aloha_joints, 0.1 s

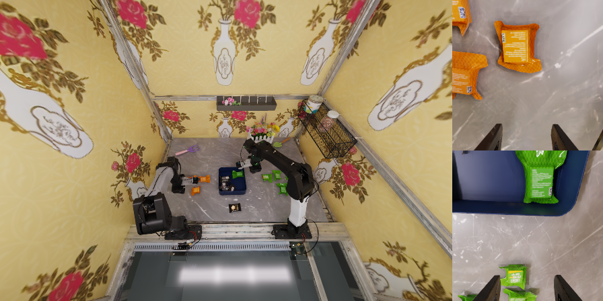R joints 30 113 100 -72 2 -65, 345 -112 122, 10 0 -100, 99 10 10, 49. L joints 10 81 57 -67 5 93, 222 332 94, 1 -8 -100, -99 -13 0, 49. Camera -130 55 882, 64 1 -77, 0 -100 -1
[0.173, 1.406, 0.996, -1.167, 0.079, 1.616, 0.52, 0.529, 1.971, 1.738, -1.254, 0.042, -1.139, 0.52]

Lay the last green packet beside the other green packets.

[0.173, 1.406, 0.996, -1.167, 0.079, 1.616, 0.53, 0.634, 2.070, 1.865, -1.264, 0.148, -1.015, 0.52]
